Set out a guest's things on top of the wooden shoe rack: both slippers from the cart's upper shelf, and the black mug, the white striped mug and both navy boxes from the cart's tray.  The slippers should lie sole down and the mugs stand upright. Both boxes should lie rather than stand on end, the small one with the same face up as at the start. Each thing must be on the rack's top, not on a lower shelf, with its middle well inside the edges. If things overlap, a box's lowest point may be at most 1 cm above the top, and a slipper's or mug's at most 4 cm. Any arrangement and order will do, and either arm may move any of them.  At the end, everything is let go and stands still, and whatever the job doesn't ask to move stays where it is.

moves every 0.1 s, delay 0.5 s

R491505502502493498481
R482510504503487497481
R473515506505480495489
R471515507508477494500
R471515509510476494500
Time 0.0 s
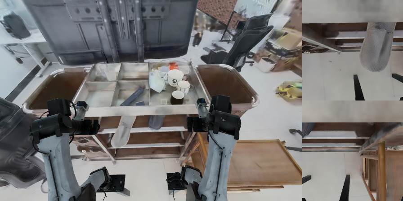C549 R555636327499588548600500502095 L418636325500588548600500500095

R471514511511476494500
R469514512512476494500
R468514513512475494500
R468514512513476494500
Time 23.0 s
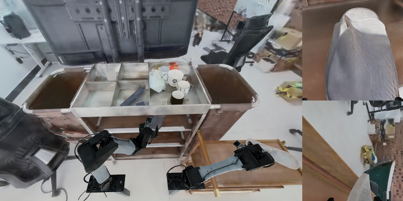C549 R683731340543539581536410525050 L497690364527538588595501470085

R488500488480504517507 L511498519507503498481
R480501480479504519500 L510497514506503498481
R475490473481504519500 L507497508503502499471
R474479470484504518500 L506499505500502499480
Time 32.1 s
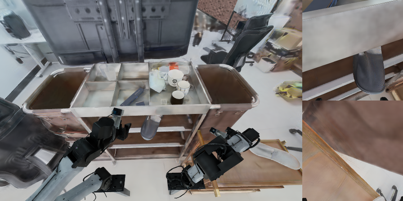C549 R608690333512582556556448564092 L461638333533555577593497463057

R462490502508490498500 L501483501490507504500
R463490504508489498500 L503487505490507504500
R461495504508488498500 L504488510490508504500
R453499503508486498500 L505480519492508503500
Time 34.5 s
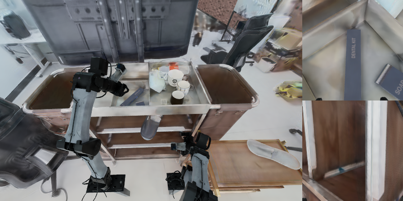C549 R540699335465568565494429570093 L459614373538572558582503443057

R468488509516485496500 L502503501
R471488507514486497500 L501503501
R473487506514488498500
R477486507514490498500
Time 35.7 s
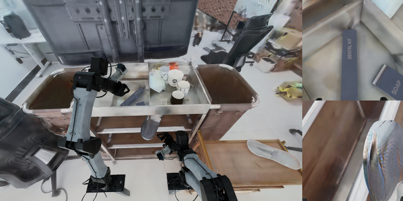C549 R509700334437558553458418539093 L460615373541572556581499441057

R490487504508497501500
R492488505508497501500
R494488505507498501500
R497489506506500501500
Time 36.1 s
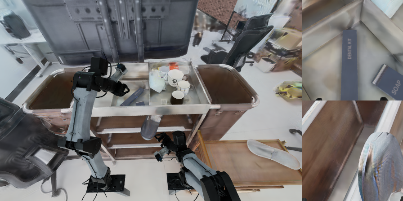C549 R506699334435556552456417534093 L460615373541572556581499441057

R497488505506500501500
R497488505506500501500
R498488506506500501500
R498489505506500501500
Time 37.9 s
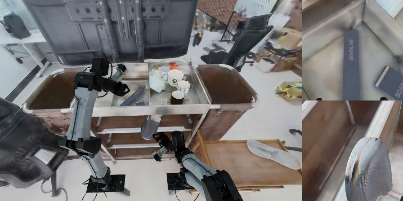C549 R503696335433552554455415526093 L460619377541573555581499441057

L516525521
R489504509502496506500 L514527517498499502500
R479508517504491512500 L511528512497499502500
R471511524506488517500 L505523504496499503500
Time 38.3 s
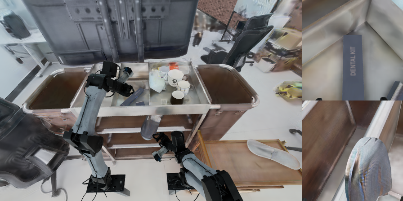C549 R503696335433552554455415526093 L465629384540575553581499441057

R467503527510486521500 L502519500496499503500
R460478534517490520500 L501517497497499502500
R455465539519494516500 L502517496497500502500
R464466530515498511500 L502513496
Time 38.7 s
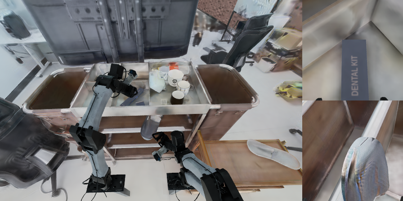C549 R501699336430550551456414525093 L469637389538577551581500441057

R470481520507500506500 L502504495
R477496517500503502500 L501503494500500501500
R484502513498503501495 L499504491499500502500
R493504509498504500495 L497506487497500502500
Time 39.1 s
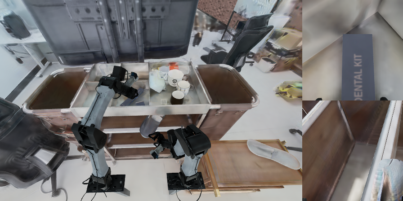C549 R491705343419540543466408520093 L468643389535581548581499442057

R501508503496504500500 L497506487497500502500
R501508501497503500500 L498506487497500502500
R501507500497502500500 L499506487497500502500
R501506500497502500500 L499506487496500502500
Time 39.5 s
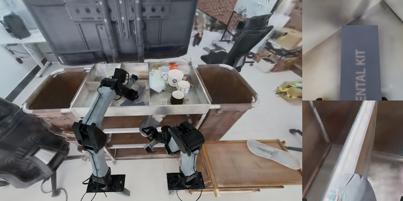C549 R481698349415531544471405511092 L468645389535581547581499442057

R500504500498501500460 L499506487496500502460
R500503500499501500460 L499506487496500502460
R500502499499500500460 L500506488496500501461
R500500500500500500460 L499505489496500501467
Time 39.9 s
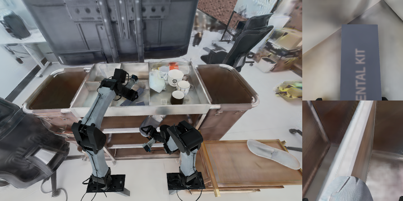C549 R481699350417532545471405513090 L468645389535581548581500441057

R500499500500500500460 L500505491496500501467
R502508498496501498468 L500505492496500501467
R502508498497501498468 L500504493497500501490
R502507498497501498468 L500504494497500501490
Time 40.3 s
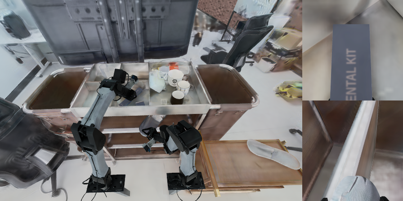C549 R481700350417532546471405515044 L467645388534581548581501442034

R502492498497500498490 L498492491497500501490
R502477497497500498490 L496480490
R502478498497500498490 L499466492
R500484500 L505456500
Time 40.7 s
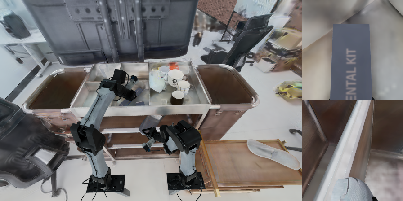C549 R480698350416529546473404511033 L467645388533581548581501442034

R498493502 L507461501
R497492504503499501490 L505466503504500496490
R496487506505499503490 L501472507507499493490
R496487506506499503490 L499472511510499491490
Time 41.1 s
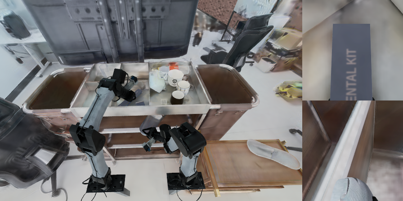C549 R481695349417533546471406515033 L466641384532583545581500441034

R496487506506499503490 L502466512512500489490
R497488505506499503490 L501463513513500488490
R497489504505499502490 L502459513515500488490
R498492503504499502490 L503461513516500489490
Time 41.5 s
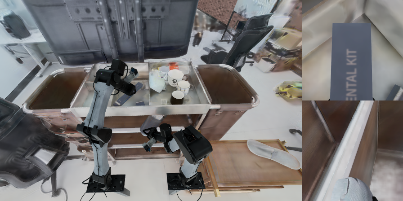C549 R482696348418537545469407519033 L468630384533582547580502441034

R499495501 L503461513517500490490
R499496500 L503458513518500490490
L503456513518500490490
L503457513518500491490
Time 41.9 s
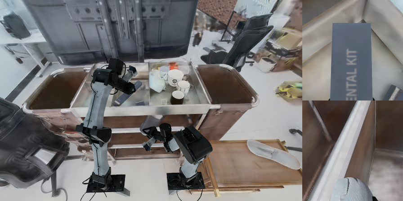C549 R481694350418535545470406517033 L468626384537579549581498441034

L502459514517500491490
L502459514517500491490
L501462514517500492490
L501463514516500493490
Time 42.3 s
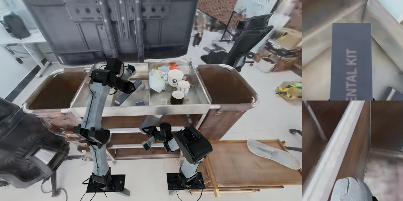C549 R481693350417532546471405515033 L468624384540576551581497441034

L501464513516500493490
L501465514516500494490
L501467514515500494490
L501467513515501494490
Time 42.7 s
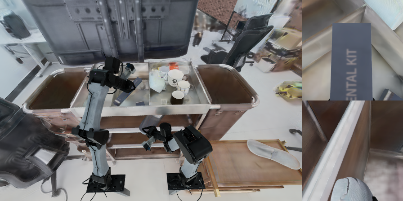C549 R481693350417532545471405514033 L469622384542574553581496442034

L501469512514501495490
L502473510512501496490
L503479509510501497490
L502488507506500498490
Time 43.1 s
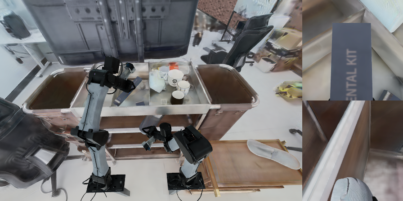C549 R481693350417532545471405514033 L469620384543572555581496442034

L501496505
L500501503
L500503502
L499504501
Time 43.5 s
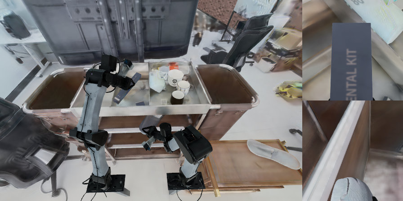C549 R481693350417532545471405514033 L469614386546565561581499441034

L499504501
L499505500
L499505500
L499504500
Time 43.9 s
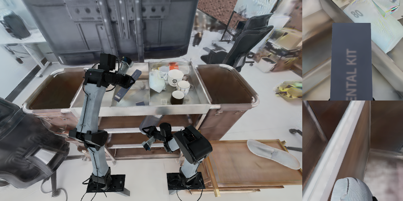C549 R481693350417532545471405514033 L469612387547562563581500441034

hold
hold
hold
R503489491497503500490
R506478483494505500490
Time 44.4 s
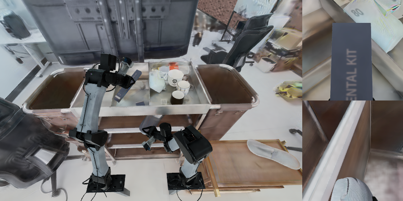C549 R481693350417532545471405515033 L469613387546563562581499441034

R507471480488510499490
R507477481481514498490
R509492484473518496490
R511500488469521495490 L500502500
R514500488468524495490
R517498487469525495490
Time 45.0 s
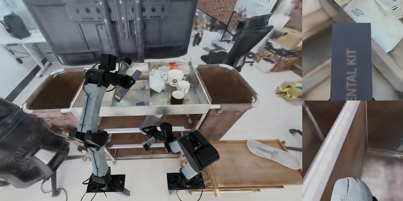C549 R481683347417530548474405514032 L469612387546562563581499441034

R521497486472525495490 L501489492502501500490
R524496486474525494490 L503477482504501499490
R522501488479521495490 L503475481505501498490
R523500489481520495490 L509473482506502495490
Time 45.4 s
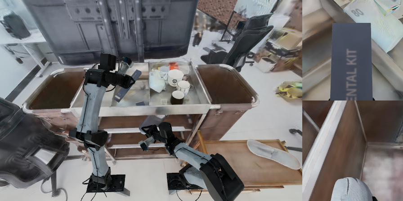C549 R482675341424540552477410536032 L469612387546563563581499441034

R525499488482520495490 L512469483508502493490
R523495489485519496490 L516467485510503492490
R527490490487520497490 L521479478505504490490
R532491490487522496490 L524492470500504489490
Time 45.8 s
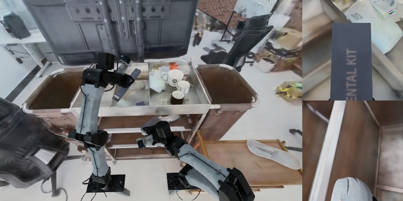C549 R485669337435553555484420558032 L468606384546559566581501442034

R531493491489520496490 L524499470497504489490
R538494493490522495490 L524500469499504488490
R545496495491523494490 L523501471501504487490
R542497497493521494490 L521504476501504489490
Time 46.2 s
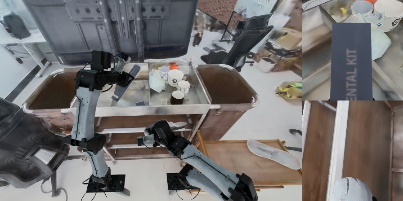C549 R491666333446563556491430570032 L470599379550553569581500442034

R545498501495521494490 L520500478503504488490
R548500503496520494490 L520500479504504488490
R553500505497521494490 L521506476502504488490
R538499503498515495490 L517500483503503490490
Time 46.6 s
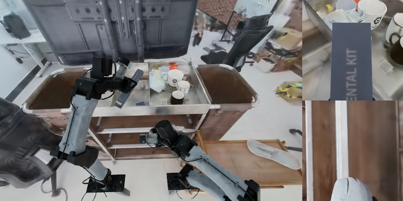C549 R500663330457569558502437577032 L475603367555553564579490440034

R535499503499512495490 L516501483503503489490
R538501504499511494490 L515506482503503489490
R546501507500514494490 L516515475502504488490
R536502504499510495490 L515507480503503490490
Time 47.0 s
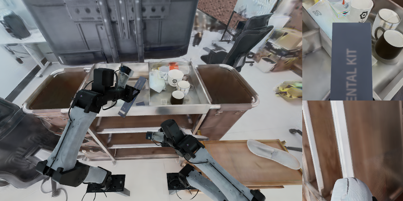C549 R514663332473574562516440578032 L480607358561549562577482439034

R533505502499507495490 L514505480504503488490
R534508502498507495490 L514506480504503487490
R541511503499509495490 L514516476502503487490
R531511502498506496490 L512510482503502489490
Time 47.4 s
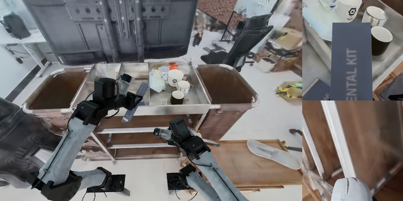C549 R527662334487574566526439574032 L483612350566544561574475437034

R529511503499504496490 L512508483504502488490
R531509505501504497490 L511511482504502487490
R538511506501506496490 L511518476503503486490
R530508505501504497490 L509511482503502488490
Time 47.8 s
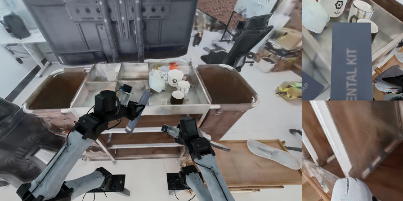C549 R540663335499574567534437570032 L486618341572537558569468435034

R528508506501502497490 L509510485503502487490
R531510506501502497490 L509512487503501487490
R538513505501504497490 L509523483501502486490
R529511505501502497490 L507516487501501488490
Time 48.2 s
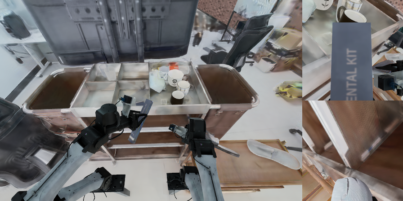C549 R552666335509575566540437567032 L489626333578530555563462432034

R529509505502500497490 L506511492501500488490
R532509505503501497490 L505508494502500488490
R540512503503503497490 L505515492501500489490
R531510504503501497490 L504513493501500491490
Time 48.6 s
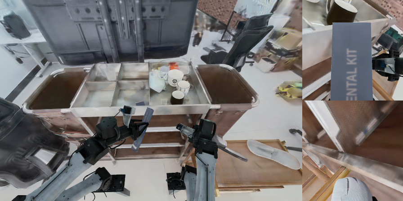C549 R564669335516574565543436563032 L491634326582523553557455431034

R530509504503500496490 L504503497502500493490
R533508503504500496490 L503494501503500495490
R539510502505501496490 L502493501503500496490
R532508502504501496490 L502496500502500497490
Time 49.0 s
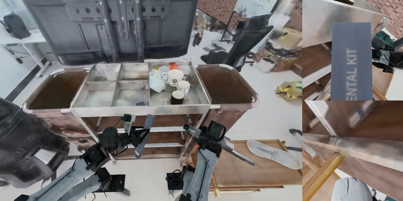C549 R576672335522573564546434559032 L491641323584516552553449432034

R531509502504499496490 L503498499
R534508501505500495490 L503499499
R540511499505501495490
R532510500504501496490 L501502500
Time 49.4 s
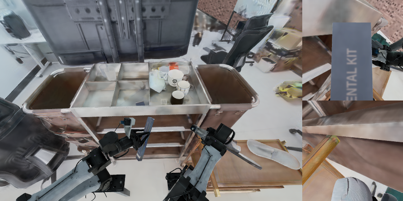C549 R587675334527572564548432556032 L492642322584513552550447432034

R531509500504500495490
R534510499505500494490
R540514496505501495490
R531512497504500496490
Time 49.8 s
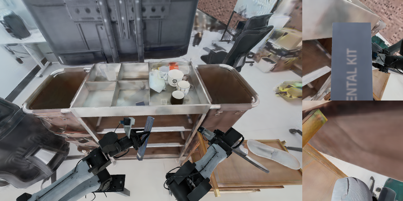C549 R598679333531570564548430552032 L492641322584510553549447431034

R531511498504500495490
R534510497505500493490
R540514494506501493490
R533510495505500494490
